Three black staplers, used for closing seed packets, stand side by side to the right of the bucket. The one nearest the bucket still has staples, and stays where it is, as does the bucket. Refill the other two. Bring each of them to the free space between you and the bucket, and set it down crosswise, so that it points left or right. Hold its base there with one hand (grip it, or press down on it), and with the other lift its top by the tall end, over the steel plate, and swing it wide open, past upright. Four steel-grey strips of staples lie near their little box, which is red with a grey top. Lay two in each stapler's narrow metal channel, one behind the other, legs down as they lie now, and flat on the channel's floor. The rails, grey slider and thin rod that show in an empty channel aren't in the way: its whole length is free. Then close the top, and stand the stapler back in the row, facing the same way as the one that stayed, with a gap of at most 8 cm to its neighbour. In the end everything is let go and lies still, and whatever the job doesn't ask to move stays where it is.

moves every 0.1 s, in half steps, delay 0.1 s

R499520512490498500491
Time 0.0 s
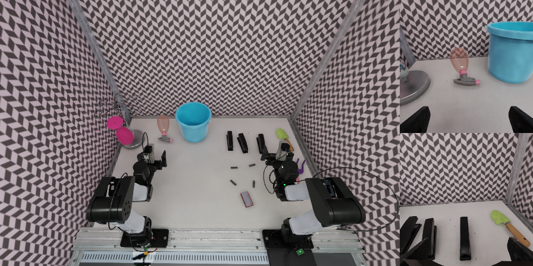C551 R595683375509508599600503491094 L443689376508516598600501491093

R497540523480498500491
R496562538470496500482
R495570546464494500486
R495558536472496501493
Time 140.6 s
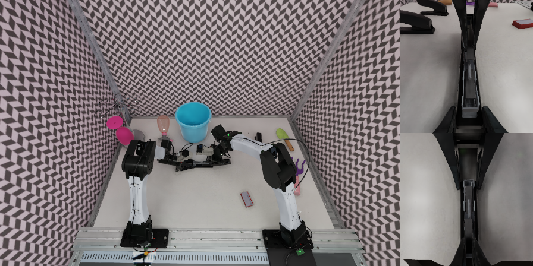C551 R510710370449586500502502600009 L492719370593537498499498400031

R503512500498500496500
R502510501
R502508501
R500508503
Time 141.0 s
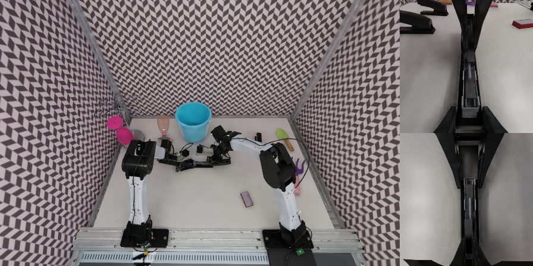C551 R510711370449586499502502600009 L492719370593537498499498400031

R502508504
R502510504
R502508504
R500508503
R500508503
R502510504
R503508502
R503504500
hold
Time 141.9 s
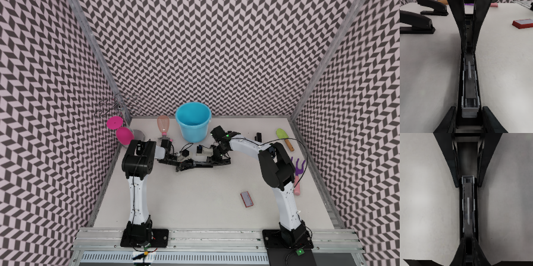C551 R510713370450587499502502600009 L492719370593537498499498400031

hold
hold
hold
hold
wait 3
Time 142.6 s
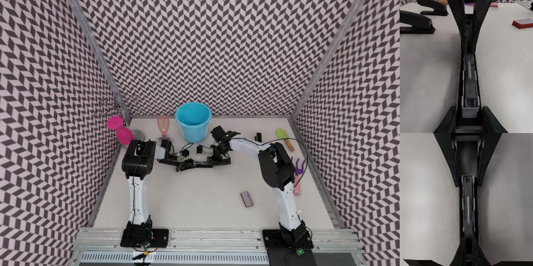C551 R510713370451587499502503600009 L492719370593537498499498400031

R500498500499500502511
R500496500499500502511
R499498502499500502508
R498496503
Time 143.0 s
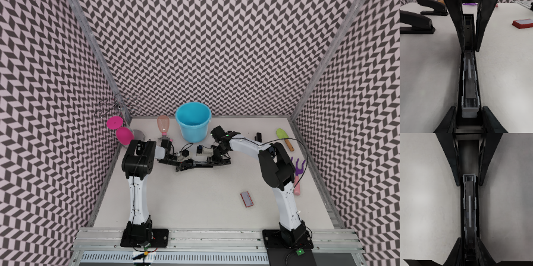C551 R510713370451587498502503600019 L492719370593537498499498400031

R498496503
R498496503
R498486503502500501506
R498474503502500501506
R506450502501500506507
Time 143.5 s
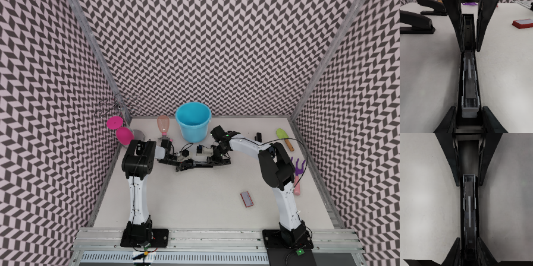C551 R510713370451587498502503600023 L492719370593537498499498400031

R517432501501500508500
R545418497502500524495
R570402498505498539493
R587410499507498546489
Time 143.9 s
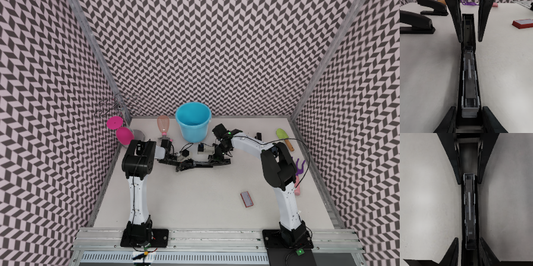C551 R514708370449586497503506600024 L492719370593537498499498400031

R583430501509496547492
R565452494510492546500
R556466490508488542494
R545466487511488539495
